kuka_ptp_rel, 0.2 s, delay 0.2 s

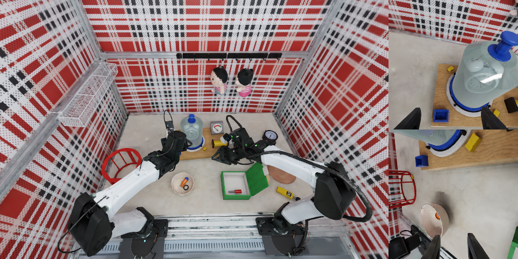R joints 35 84 58 -27 -24 44, 272 -32 144, 21 65 -73, 6 -75 -66, 31. L joints -36 67 51 -14 -33 -28, 342 167 232, 90 1 -44, 9 -98 16, 68. Camera -140 91 837, 66 -2 -75, -2 -100 1

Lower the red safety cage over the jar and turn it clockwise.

R: PTP_REL {A1 0.84, A2 0.18, A3 0.49, A4 -1.83, A5 1.04, A6 -2.70}
R: GRIP(32.1)
L: PTP_REL {A1 -0.39, A2 -2.07, A3 -0.75, A4 -5.03, A5 -1.08, A6 -4.03}
L: GRIP(73.4)
